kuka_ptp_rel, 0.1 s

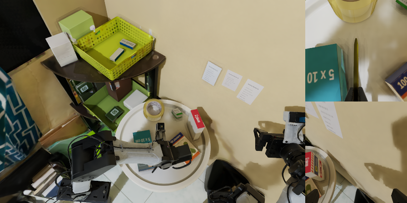R joints -42 38 64 -68 -35 -27, 188 -347 394, 83 2 -55, 2 -100 0, 95. L joints -71 109 66 -43 -39 -74, 214 18 137, 62 14 -77, 11 -99 -9, 8. Camera -83 31 960, 53 3 -84, 7 -100 1

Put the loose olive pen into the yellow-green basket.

R: GRIP(94.6)
L: PTP_REL {A1 0.01, A2 0.04, A3 0.07, A4 0.02, A5 -0.03, A6 0.02}
L: GRIP(0.7)
